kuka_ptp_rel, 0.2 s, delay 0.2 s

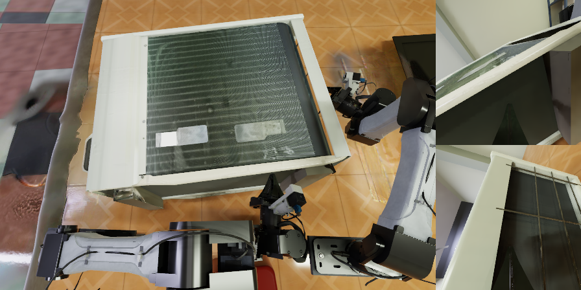R joints -20 167 81 77 -70 68, 511 -326 253, 64 77 -5, 15 -19 -97, 0. L joints -87 159 79 59 -80 2, 189 -143 274, 99 -12 -7, -13 -91 -40, 0. Camera 54 0 887, 36 2 -93, 3 -100 -1

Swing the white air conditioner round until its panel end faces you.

R: PTP_REL {A1 -2.67, A2 -2.41, A3 -3.25, A4 -1.01, A5 0.57, A6 -1.28}
L: PTP_REL {A1 -1.31, A2 -1.60, A3 -1.00, A4 -5.72, A5 0.63, A6 -2.95}
